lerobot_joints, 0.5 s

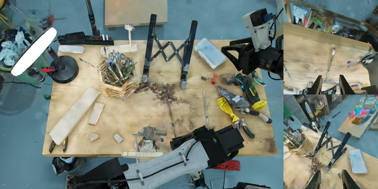R joints -14 85 74 -34 -44 -21, 404 -250 255, 67 55 -50, 53 -82 -19, 36. L joints -72 126 102 -67 -19 96, 186 -115 57, 31 10 -94, -22 97 3, 30. Camera 65 22 816, 37 -3 -93, -8 -100 0
{"right_j1.pos": -14.1, "right_j2.pos": 85.0, "right_j3.pos": 74.1, "right_j4.pos": -33.7, "right_j5.pos": -44.2, "right_j6.pos": -21.3, "right_grip.pos": 39, "left_j1.pos": -71.6, "left_j2.pos": 125.5, "left_j3.pos": 102.5, "left_j4.pos": -66.6, "left_j5.pos": -19.0, "left_j6.pos": 96.0, "left_grip.pos": 32}

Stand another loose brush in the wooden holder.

{"right_j1.pos": -14.1, "right_j2.pos": 85.0, "right_j3.pos": 74.1, "right_j4.pos": -33.7, "right_j5.pos": -44.2, "right_j6.pos": -21.3, "right_grip.pos": 39, "left_j1.pos": -72.1, "left_j2.pos": 126.7, "left_j3.pos": 103.4, "left_j4.pos": -67.6, "left_j5.pos": -19.8, "left_j6.pos": 99.0, "left_grip.pos": 33}
